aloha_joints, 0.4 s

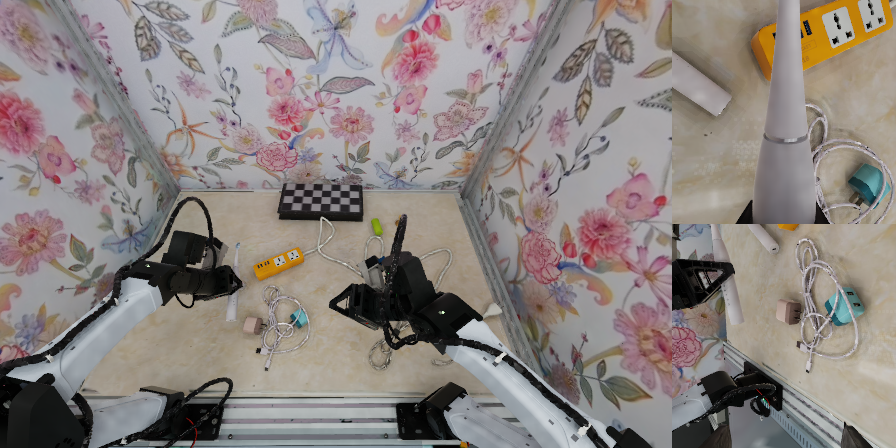R joints 32 58 47 -33 -34 52, 190 -74 198, 20 79 -58, 2 -60 -80, 55. L joints -10 75 52 -42 17 -20, 287 205 117, 36 -35 -86, 4 -92 39, 25. Camera -57 -57 796, 63 -1 -77, 0 -100 1
[-0.170, 1.301, 0.912, -0.737, 0.293, -0.357, 0.27, 0.559, 1.013, 0.815, -0.581, -0.600, 0.900, 0.60]

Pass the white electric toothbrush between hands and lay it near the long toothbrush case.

[0.152, 1.249, 0.784, -0.907, 0.033, 0.147, 0.00, 0.556, 1.007, 0.808, -0.604, -0.568, 0.905, 0.61]
